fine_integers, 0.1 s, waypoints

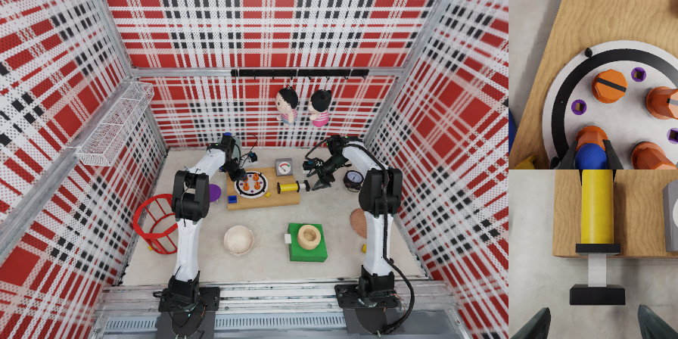R 433 -187 100, -5 52 -85, 99 11 0, 75. L 482 121 81, 19 -48 -86, -93 -36 0, 21. Camera -140 91 837, 66 -2 -75, -2 -100 1
43266,-18682,10017,-17961,-20001,-5123,7507,48216,12076,8093,22882,-15660,6314,2139

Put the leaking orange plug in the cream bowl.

43256,-18653,10023,-17931,-19934,-5220,7566,48203,12125,8097,25091,-12988,6823,920
